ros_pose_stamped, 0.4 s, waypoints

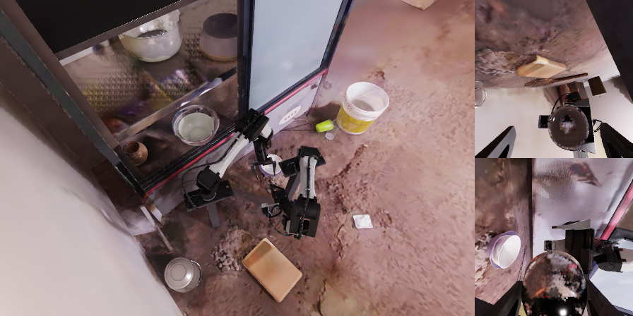R -17 -95 275, 96 15 -23, 19 22 96, 65. L 75 -95 264, -78 5 -62, -23 -95 22, 89. Camera -445 258 1488, 48 -18 -86, -35 -94 0
right_pose: {position: {x: -0.0165, y: -0.0952, z: 0.2752}, orientation: {x: 0.452, y: 0.640, z: 0.433, w: 0.445}}
right_gripper: {position: 0.0650}
left_pose: {position: {x: 0.0747, y: -0.0951, z: 0.2640}, orientation: {x: 0.887, y: -0.155, z: -0.432, w: 0.048}}
left_gripper: {position: 0.0888}

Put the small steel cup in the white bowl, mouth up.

right_pose: {position: {x: -0.0132, y: -0.0999, z: 0.2944}, orientation: {x: 0.408, y: 0.628, z: 0.445, w: 0.491}}
right_gripper: {position: 0.0591}
left_pose: {position: {x: 0.0595, y: -0.0928, z: 0.3002}, orientation: {x: 0.841, y: -0.134, z: -0.520, w: 0.064}}
left_gripper: {position: 0.0897}
